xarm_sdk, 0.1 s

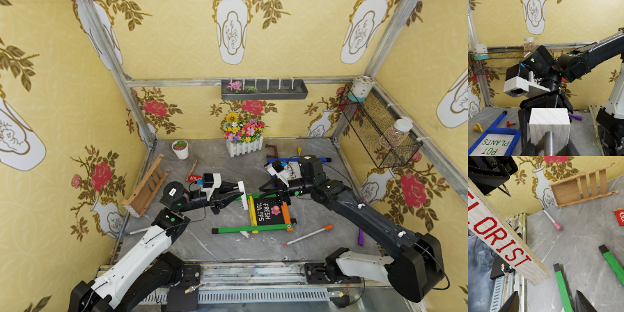R 211 -35 272, 0 95 -31, 92 -12 -38, 46. L 172 54 361, 16 -98 13, -98 -17 -7, 24. Camera -140 64 889, 65 0 -76, -1 -100 -1
right.set_servo_cartesian([210.8, -35.0, 271.7, -128.6, -60.7, 34.9])
right.set_gripper_position(412)
left.set_servo_cartesian([172.3, 54.3, 361.4, -29.2, -81.5, 128.7])
left.set_gripper_position(219)

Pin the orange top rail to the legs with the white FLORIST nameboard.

right.set_servo_cartesian([182.4, -20.6, 313.5, -182.0, -79.5, 98.8])
right.set_gripper_position(447)
left.set_servo_cartesian([166.4, 52.9, 363.9, -29.8, -79.5, 128.0])
left.set_gripper_position(0)
